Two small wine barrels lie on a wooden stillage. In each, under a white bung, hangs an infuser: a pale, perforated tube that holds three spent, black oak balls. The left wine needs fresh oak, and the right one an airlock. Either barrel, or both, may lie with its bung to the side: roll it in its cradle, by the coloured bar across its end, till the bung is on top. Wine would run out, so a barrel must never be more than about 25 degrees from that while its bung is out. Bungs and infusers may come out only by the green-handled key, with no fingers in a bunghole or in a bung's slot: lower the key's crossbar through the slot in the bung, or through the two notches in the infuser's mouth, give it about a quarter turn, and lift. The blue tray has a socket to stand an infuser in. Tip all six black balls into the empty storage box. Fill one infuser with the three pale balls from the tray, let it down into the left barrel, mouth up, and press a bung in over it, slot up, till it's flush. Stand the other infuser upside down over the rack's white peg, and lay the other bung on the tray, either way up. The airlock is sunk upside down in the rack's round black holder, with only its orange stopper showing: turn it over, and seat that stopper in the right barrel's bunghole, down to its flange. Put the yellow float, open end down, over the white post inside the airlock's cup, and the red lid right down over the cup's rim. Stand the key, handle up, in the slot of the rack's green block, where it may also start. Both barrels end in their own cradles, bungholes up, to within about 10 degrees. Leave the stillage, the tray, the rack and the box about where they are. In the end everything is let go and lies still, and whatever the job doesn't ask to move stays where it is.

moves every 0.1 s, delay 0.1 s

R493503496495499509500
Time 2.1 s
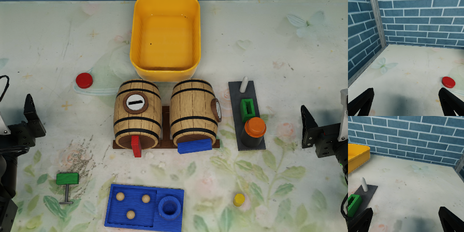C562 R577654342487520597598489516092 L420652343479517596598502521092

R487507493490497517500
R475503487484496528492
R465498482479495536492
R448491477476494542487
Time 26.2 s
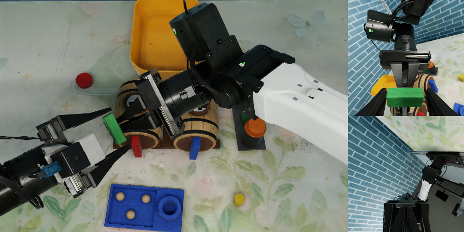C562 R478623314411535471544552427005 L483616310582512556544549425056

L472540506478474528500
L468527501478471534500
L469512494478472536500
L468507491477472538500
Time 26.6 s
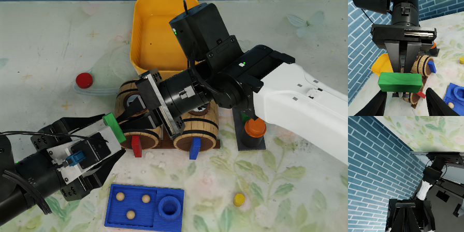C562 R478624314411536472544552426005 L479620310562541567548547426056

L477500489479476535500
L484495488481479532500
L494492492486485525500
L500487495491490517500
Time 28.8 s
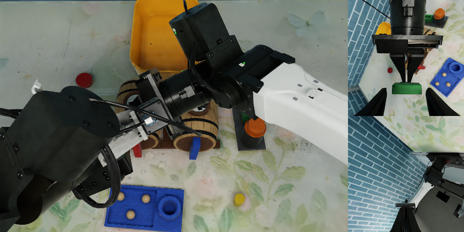C562 R478624314411536472544552426005 L482612309527571565545550426056

L503514507
L503510504500502501500
L504507502
L503506501
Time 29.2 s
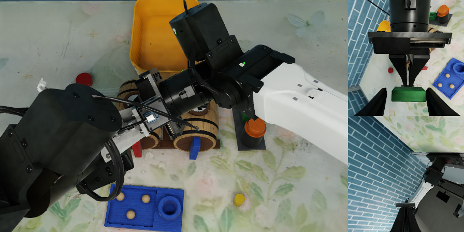C562 R478624314411536472544552426005 L482614311526571566545551427056

L503506501
L503506501
L502506501
L502504500
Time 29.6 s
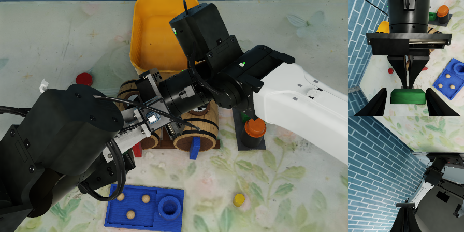C562 R478624314411536472544552426005 L482615311527571566544552427056

L501502500
hold
L499500500500500500460
L499501500500500500460
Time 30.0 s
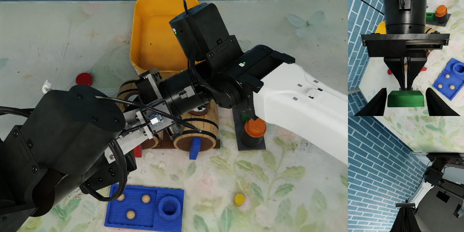C562 R478624314411536472544552426005 L483615311527571565543552426043

L499501500500500500460
L499501499499500500460
L499501499499500500460
hold
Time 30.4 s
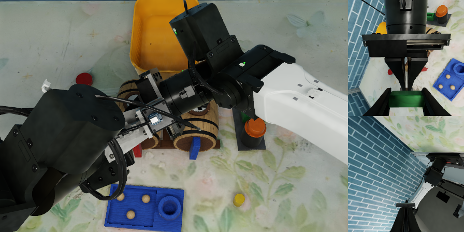C562 R478624314411536472544552426005 L483616311527571565543552426043

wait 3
R500500500500500500530
R500500500500500500530
R500500500500500500521
hold
hold
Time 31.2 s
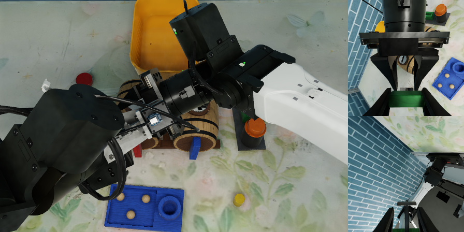C562 R478624314411536472544551426034 L482616311527571564543551425043

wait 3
R505499498500499500500
R510499496499497500500
R519496498 L500499501500496497490
R527491502 L500500502498493495490
R529489510507500500500 L499506509495483489490
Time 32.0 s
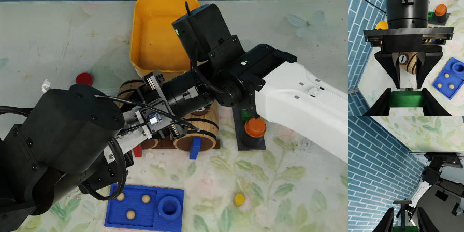C562 R482625314412537470545549426034 L482616311527571564545550426043

R526485513513501500500 L498511515492474485490
R522487513526499499500 L497520527489460480490
R521491514537498497500 L497526536487450476490
R526494518549498493500 L497529545489442473490
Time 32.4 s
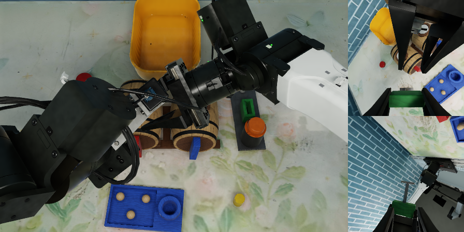C562 R489623318412540476545559433034 L482622315519576563567537436043

R531494521558498490500 L498526551492437471490
R537493523564497486500 L501522552496441473490
R542496523566496481500 L504520551500446476490
R544498525565495476500 L506514544502458482490
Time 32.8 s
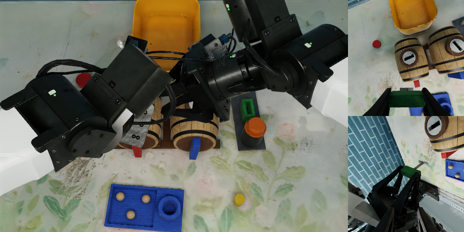C562 R497618323415553500551582473034 L482634329500582557597514481043

R545499524563495472500 L506509539504467487490
R543499521558495470500 L504501528505479492490
R541497518553496469500 L502498519505487495490
R533496515542497473500 L499496511504493498490
